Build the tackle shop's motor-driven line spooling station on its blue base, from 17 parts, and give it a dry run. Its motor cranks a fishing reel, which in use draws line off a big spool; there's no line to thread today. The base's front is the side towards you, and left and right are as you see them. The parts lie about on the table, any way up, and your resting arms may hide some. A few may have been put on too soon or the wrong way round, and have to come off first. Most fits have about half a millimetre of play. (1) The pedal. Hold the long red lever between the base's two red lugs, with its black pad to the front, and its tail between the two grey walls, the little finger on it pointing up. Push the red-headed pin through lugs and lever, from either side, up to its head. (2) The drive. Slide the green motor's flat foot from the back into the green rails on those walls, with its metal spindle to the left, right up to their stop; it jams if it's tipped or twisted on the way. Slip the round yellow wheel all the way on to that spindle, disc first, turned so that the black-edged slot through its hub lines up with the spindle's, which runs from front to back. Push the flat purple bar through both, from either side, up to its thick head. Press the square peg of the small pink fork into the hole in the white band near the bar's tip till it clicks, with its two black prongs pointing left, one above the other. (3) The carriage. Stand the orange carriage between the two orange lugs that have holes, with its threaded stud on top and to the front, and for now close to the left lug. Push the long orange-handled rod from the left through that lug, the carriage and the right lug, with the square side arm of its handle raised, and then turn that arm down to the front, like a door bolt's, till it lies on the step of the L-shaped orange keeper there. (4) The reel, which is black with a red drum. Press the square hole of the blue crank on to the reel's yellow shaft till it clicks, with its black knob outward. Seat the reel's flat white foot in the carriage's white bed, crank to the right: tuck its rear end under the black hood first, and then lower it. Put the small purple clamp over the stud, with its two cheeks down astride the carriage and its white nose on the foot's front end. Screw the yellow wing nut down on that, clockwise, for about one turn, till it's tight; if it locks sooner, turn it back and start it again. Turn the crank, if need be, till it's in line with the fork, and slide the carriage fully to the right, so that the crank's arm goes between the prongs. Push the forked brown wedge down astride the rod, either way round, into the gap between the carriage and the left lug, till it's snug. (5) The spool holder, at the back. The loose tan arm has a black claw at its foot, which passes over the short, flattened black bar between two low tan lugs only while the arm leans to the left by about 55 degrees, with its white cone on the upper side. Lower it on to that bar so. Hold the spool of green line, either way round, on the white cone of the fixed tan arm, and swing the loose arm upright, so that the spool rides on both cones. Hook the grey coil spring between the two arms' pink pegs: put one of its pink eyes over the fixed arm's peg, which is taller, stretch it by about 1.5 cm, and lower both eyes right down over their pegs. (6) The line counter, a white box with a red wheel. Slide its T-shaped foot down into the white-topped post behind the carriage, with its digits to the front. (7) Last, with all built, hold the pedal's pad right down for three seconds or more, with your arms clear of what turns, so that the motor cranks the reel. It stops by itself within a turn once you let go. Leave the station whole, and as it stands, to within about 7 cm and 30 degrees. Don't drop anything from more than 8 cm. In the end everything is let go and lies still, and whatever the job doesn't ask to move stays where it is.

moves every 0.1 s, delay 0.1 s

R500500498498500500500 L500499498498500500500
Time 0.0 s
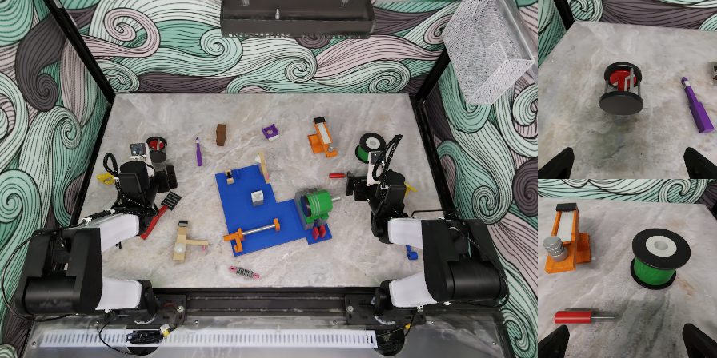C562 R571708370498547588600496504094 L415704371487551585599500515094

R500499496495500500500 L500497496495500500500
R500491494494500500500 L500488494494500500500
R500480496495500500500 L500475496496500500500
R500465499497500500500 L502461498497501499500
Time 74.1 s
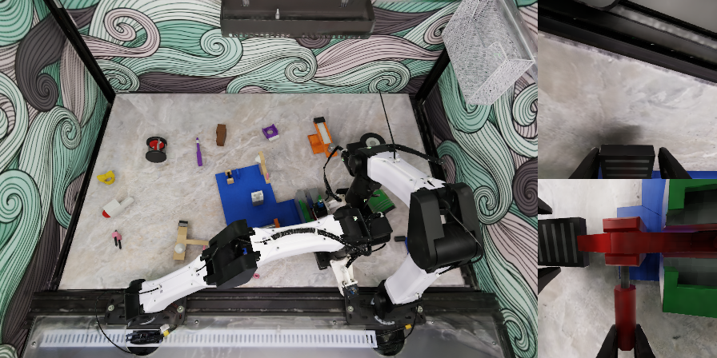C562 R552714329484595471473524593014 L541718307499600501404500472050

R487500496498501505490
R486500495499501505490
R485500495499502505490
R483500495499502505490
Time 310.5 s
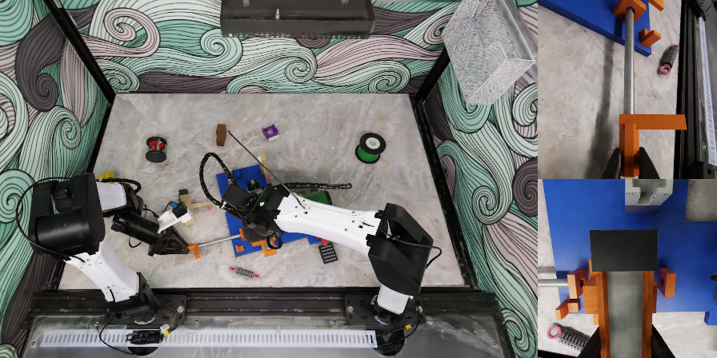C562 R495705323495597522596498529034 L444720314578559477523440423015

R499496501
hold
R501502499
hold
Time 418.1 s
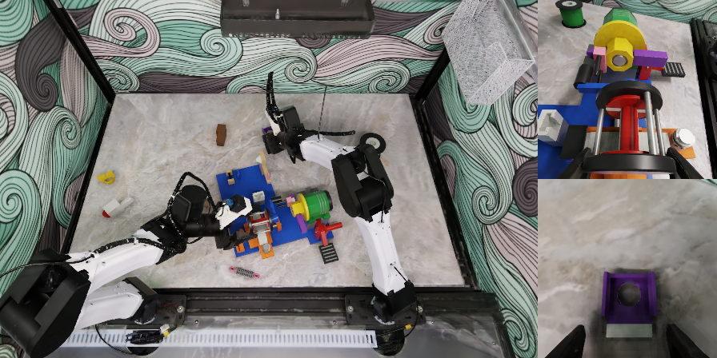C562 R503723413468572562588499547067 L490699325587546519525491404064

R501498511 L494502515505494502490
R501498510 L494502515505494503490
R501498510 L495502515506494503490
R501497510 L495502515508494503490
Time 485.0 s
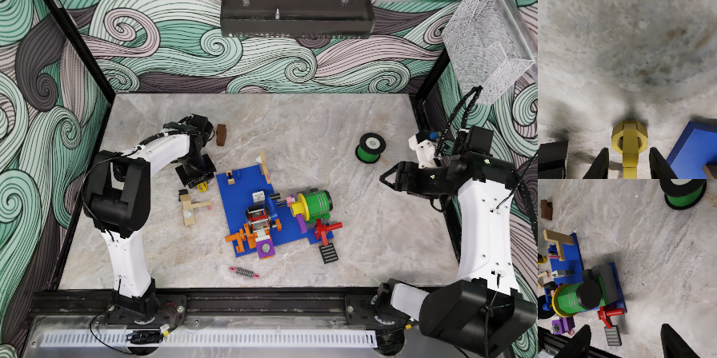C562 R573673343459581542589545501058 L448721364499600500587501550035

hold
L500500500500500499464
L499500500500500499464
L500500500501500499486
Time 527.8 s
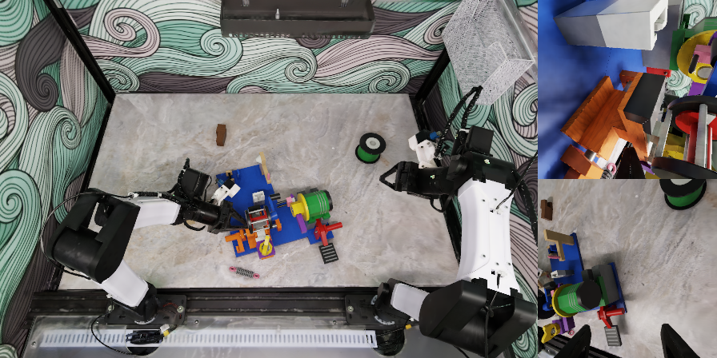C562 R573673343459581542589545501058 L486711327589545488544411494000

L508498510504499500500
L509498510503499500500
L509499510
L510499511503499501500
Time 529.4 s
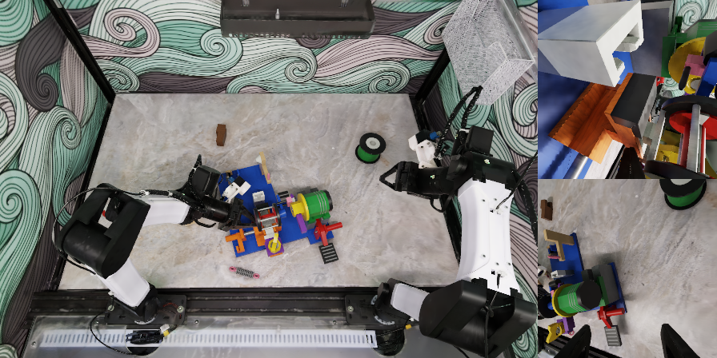C562 R573673343459581542589545501058 L493710329589543486542410493000

L504498511506498501500
L503498511506498501500
L503498511506498501500
L503498511506498501500
L495499503502500501500
L487499495499502501500
L478497494
L471495491497502502500
L473494497499500504500
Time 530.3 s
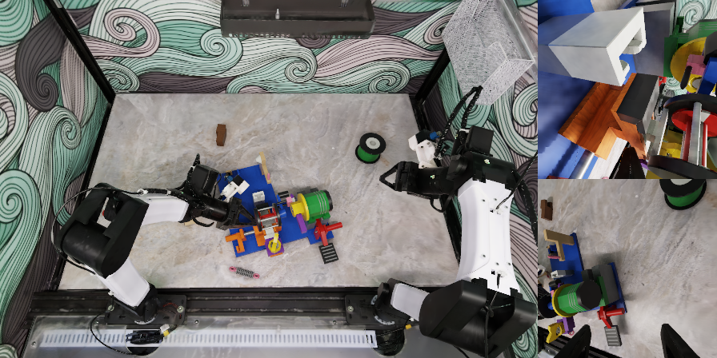C562 R573673343459581542589545501058 L490711330588545486544411492000

L479492503502500505500
L484493509504499507500
L484497513505497510500
L484497522509495513516
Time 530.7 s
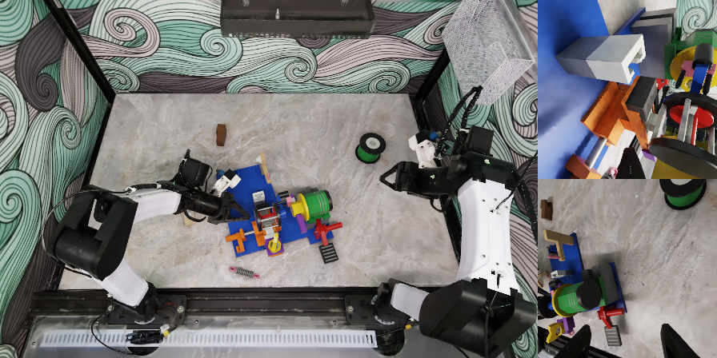C562 R573673343459581542589545501058 L485708335586550491549414487000

L484496530512494516516
L486496525509494513512
L484494527510494514516
L481494528510493516516
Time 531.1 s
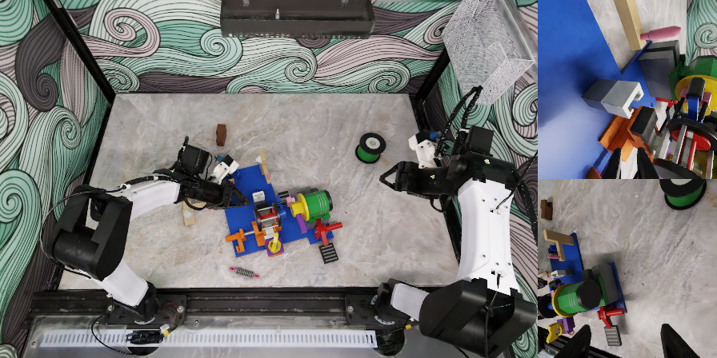C562 R573673343459581542589545501058 L484706344581558501557421480018

L483495521508494514508
L482491525510494514516
L480491526511494515516
L481490523509494513509
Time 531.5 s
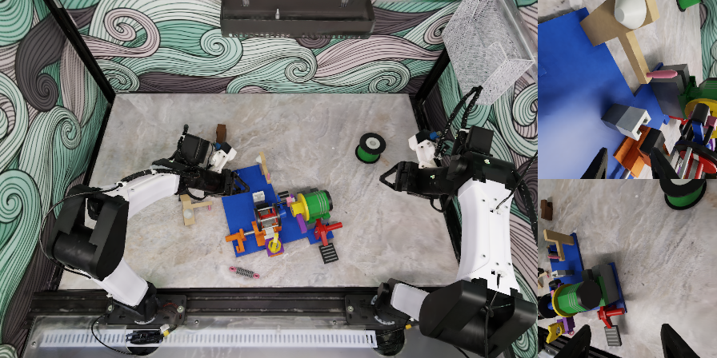C562 R573673343459581542589545501058 L482704353573567512567431474041

L480489528511493514500
L477492531512492516500
L479496524509494514500
L478499528510493515500
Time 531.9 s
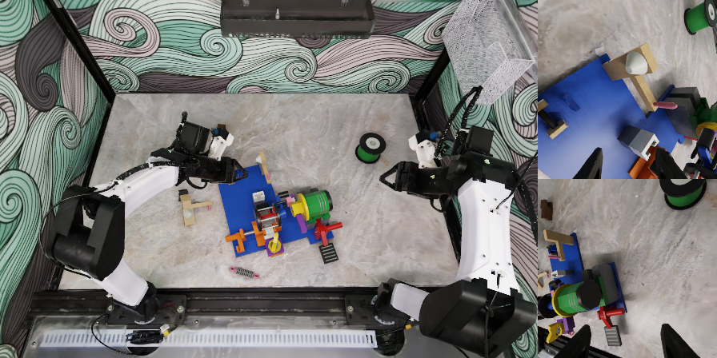C562 R573673343459581542589545501058 L479698365564572528577444468046

L475505532510492516500
L477508527508492514500
L476510532510492514500
L476510537513491515500
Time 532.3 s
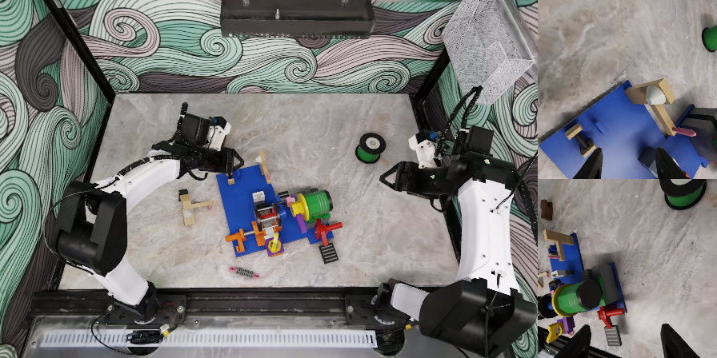C562 R573673343459581542589545501058 L475699373553575539584457469046

L478508535512492513500
L476510538513491514500
L474511540514490515500
L476509536513491513500
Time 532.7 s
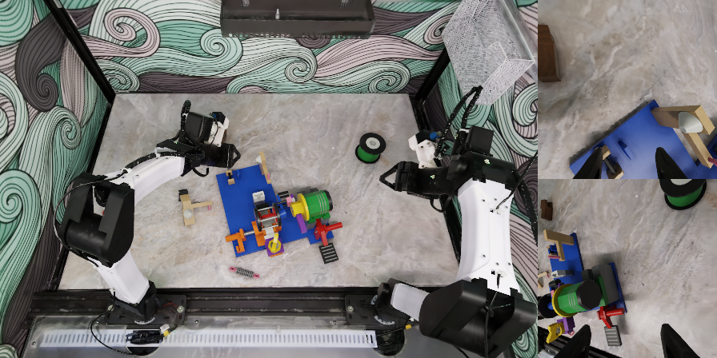C562 R573673343459581542589545501058 L472703382543576549590469470046

L474510535513490514500
L473509534512490514500
L474507532511490513500
L475507528510490512500
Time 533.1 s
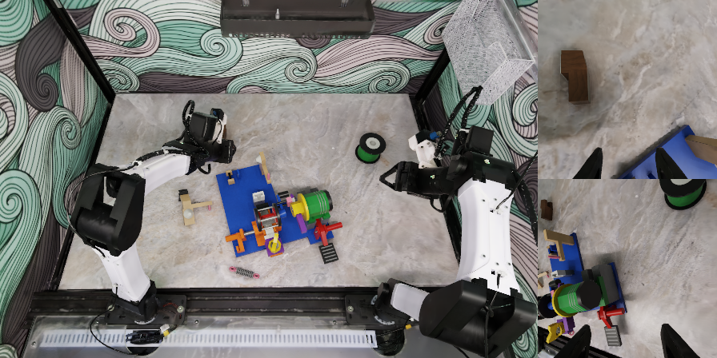C562 R573673343459581542589545501058 L467708392528574560595484475046

L476505524509491511500
L477504521508492510500
L479503518507493508500
L482501514505494507500
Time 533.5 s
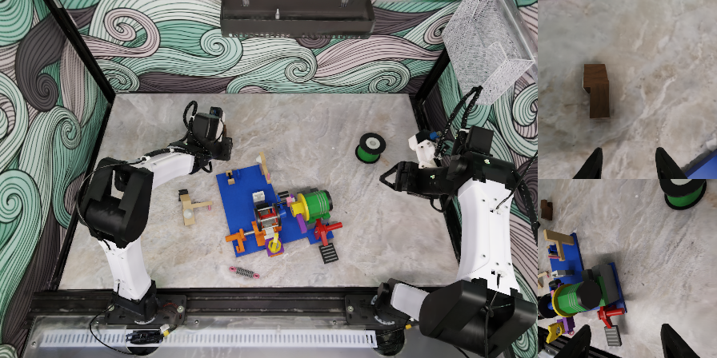C562 R573673343459581542589545501058 L464710397519572567598493480046

L484502511504495506500
L485504510503496505500
L486506509502496505500
L486508508501496505500
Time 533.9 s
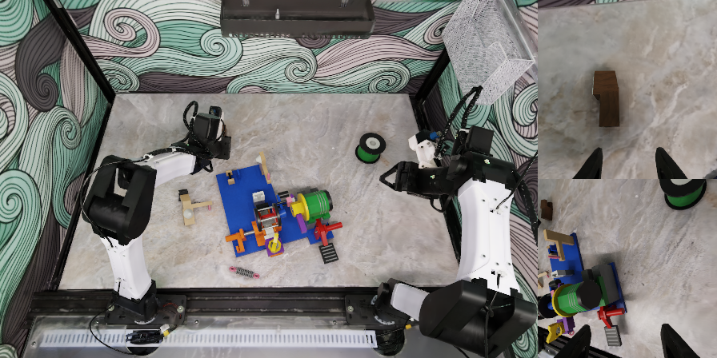C562 R573673343459581542589545501058 L462712399516571569598496482046

L485507508501496505500
L486504506501497504500
L487501505502497504500
L488500504501497503500
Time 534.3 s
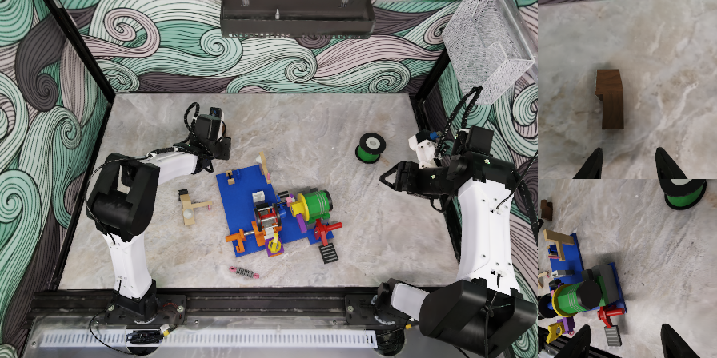C562 R573673343459581542589545501058 L461713400514571569598498483046

L489500504501497503500
L489501503501497503500
L489501503500498503500
L491501502500498502500
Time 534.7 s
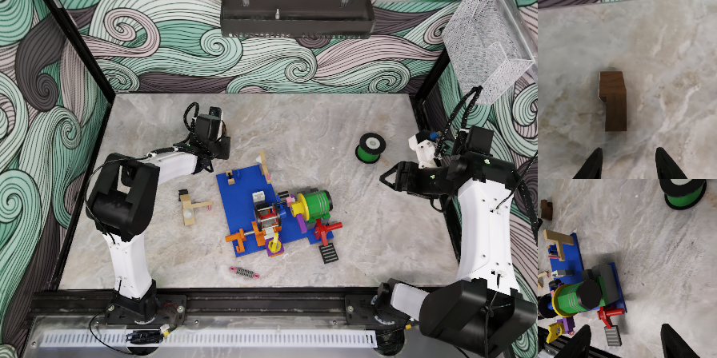C562 R573673343459581542589545501058 L460713400512571570599499484046

L493501501
L497501500
hold
hold
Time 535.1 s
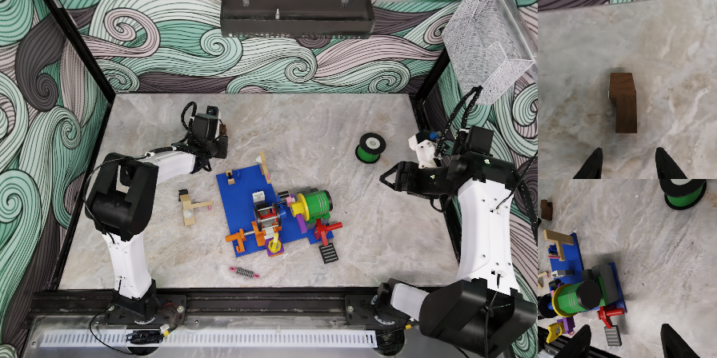C562 R573673343459581542589545501058 L458713401510570570599501485046

hold
L500503501
L500505503
L500507505
L500507506
L500507509
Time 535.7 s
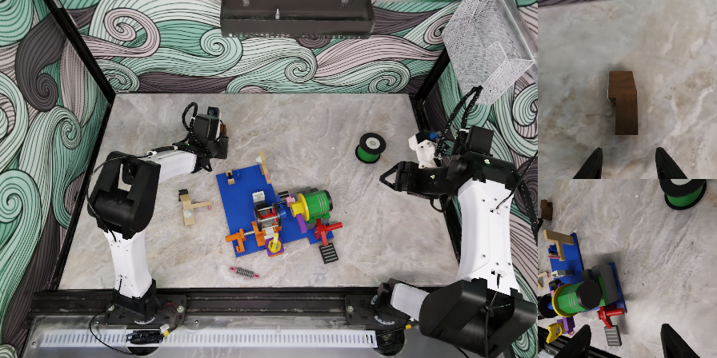C562 R573673343459581542589545501058 L458715402510571569599501485046

L501507511
L502507513
L503507512
L503505510
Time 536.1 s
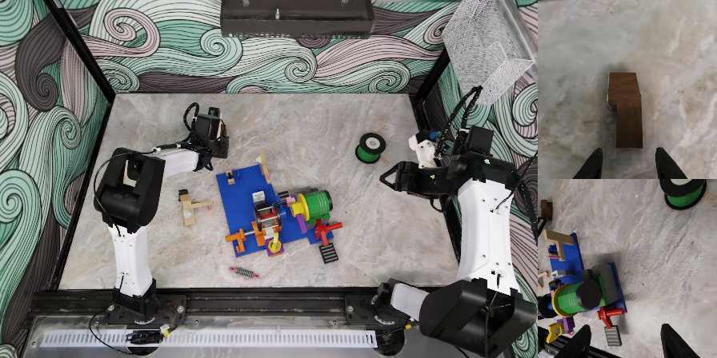C562 R573673343459581542589545501058 L458719404509572569599502486046

L503503508
L502503508
L502502508
L502502507
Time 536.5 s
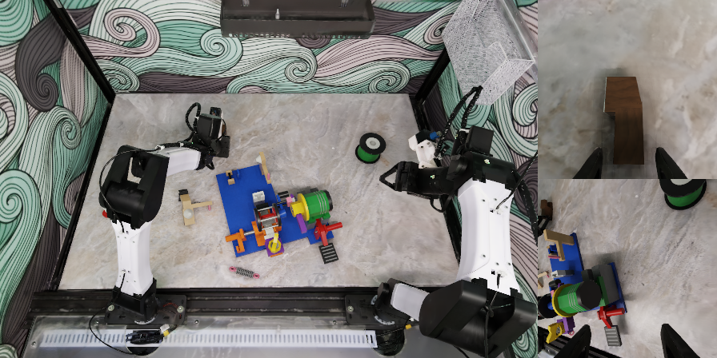C562 R573673343459581542589545501058 L459721407509572569599502486046

L502502506
L502501505
L502501505501500499500
L502500503
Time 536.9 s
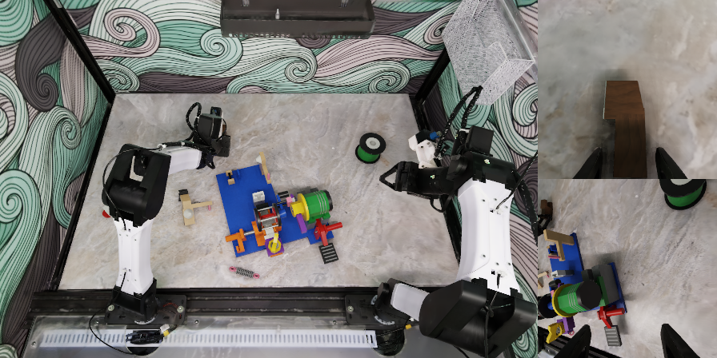C562 R573673343459581542589545501058 L458722408509572569599502486046

L502499502
L502499501
L502498501
L502498501
L502499501
L502499501
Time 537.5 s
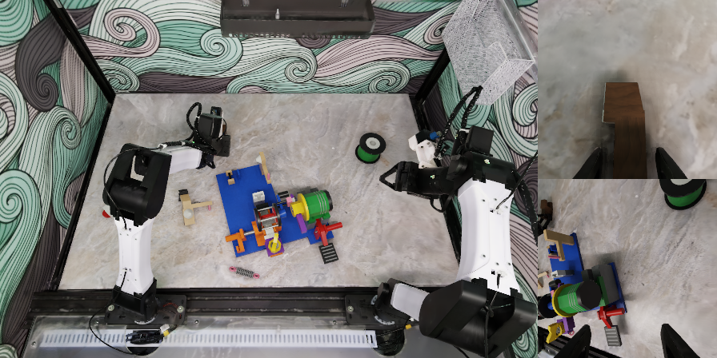C562 R573673343459581542589545501058 L459722408509571570599502486046

hold
hold
L501500500500500499460
L501500500500500499460
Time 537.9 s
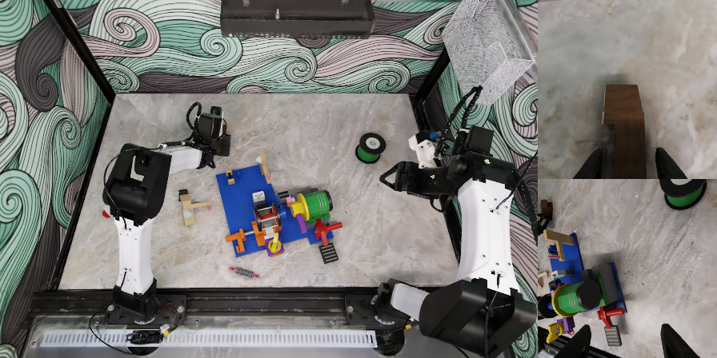C562 R573673343459581542589545501058 L459722409509571570599502486036

L501500500499500499475
L501500499499500499479
L501500499499500500479
L500501499499500500479
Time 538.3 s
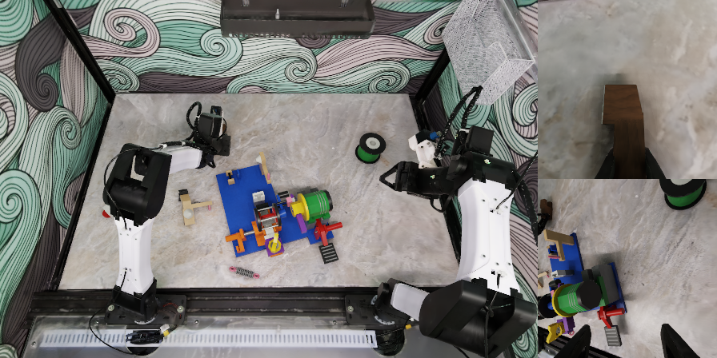C562 R573673343459581542589545501058 L459722409509571570599501486022

hold
L500495496498500500490
L499490494496500501490
L499484487493502505490
L499480479489505509490
L499481475488507511490
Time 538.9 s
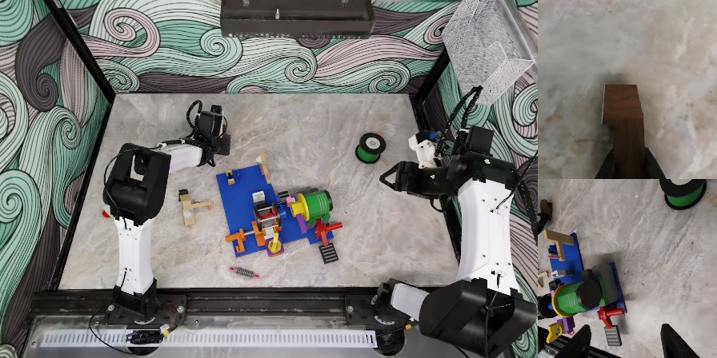C562 R573673343459581542589545501058 L459722408508574567599502486022

L498482474489508512490
L499484475490508512490
L498485476491508512490
L497484471489510514490
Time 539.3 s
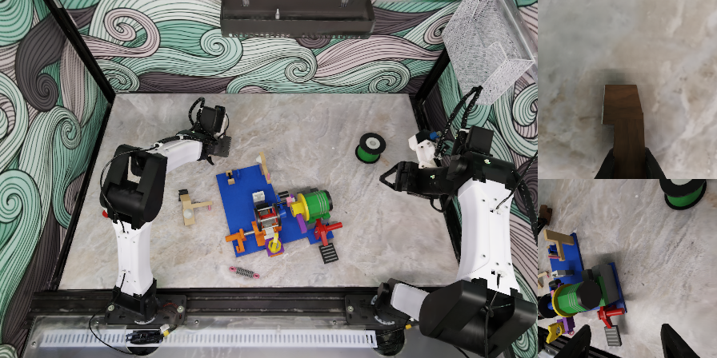C562 R573673343459581542589545501058 L459720403505582558598508479022

L495483465486511516490
L494481458484513518490
L492480455483514519490
L490477453482515519490
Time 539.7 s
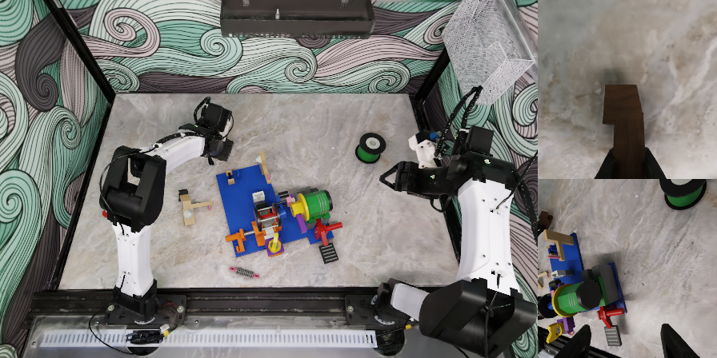C562 R573673343459581542589545501058 L459717394499590544592518466022

L487475452482515519490
L485472453483516519490
L483471453483516519490
L479471457484517520490
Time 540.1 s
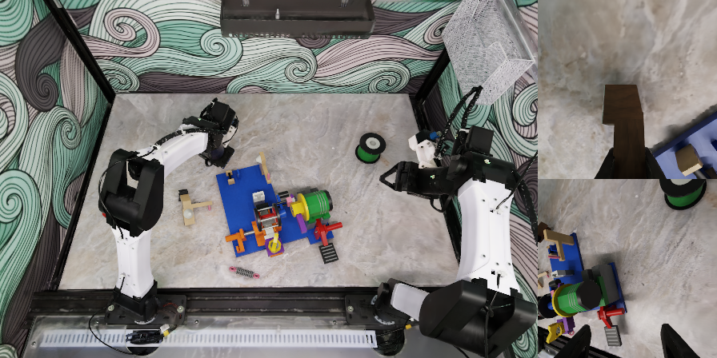C562 R573673343459581542589545501058 L458713383491595530583524450022

L476473462485517520490
L469476469486518521490
L464478475488518522490
L459481481489519523490
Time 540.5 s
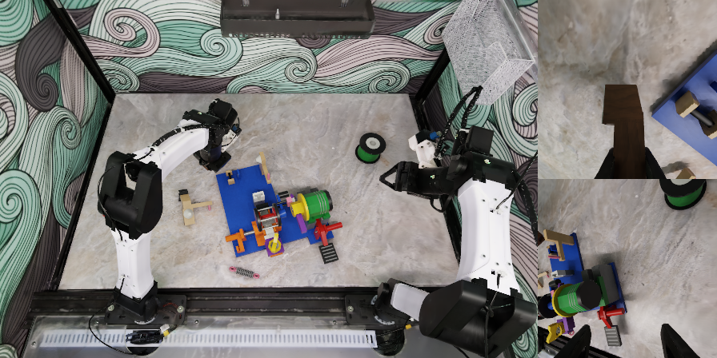C562 R573673343459581542589545501058 L454709377481596521572528436022

L457484485489519523490
L453485489488519523490
L450487491487518524490
L451489490485518524490
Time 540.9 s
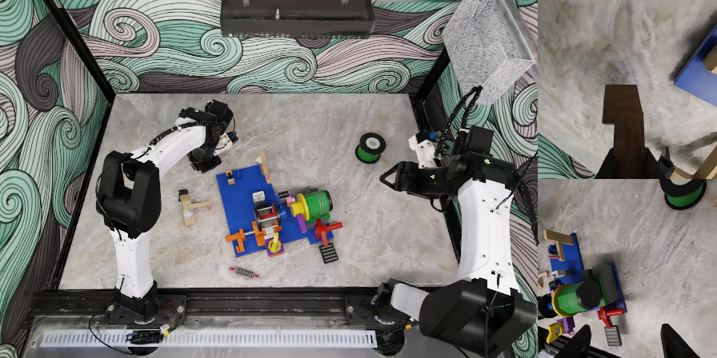C562 R573673343459581542589545501058 L445707376468593518554534423022

L452492488484518524490
L453494487481518523490
L453496486479518523490
L454498484477517523490
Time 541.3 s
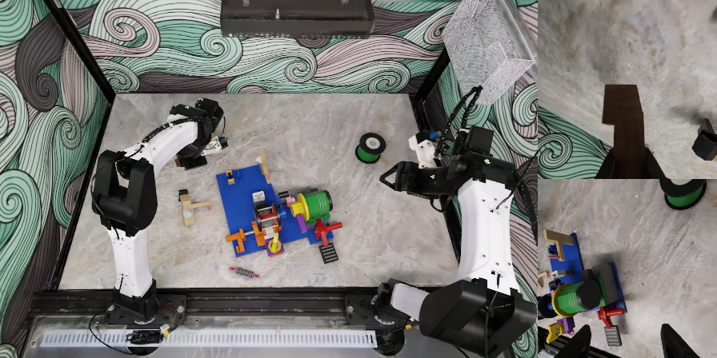C562 R573673343459581542589545501058 L434704376455588516536534413022

L455496484477517523490
L457494484476517522490
L458493484476516521490
L462494484477514519490
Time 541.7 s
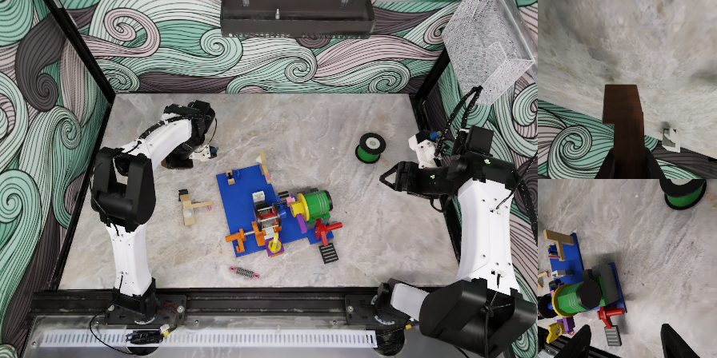C562 R573673343459581542589545501058 L423704376443582510518524405022

L465495484478512517490
L471495485480510515490
L475496485482508514490
L479498485484506512490
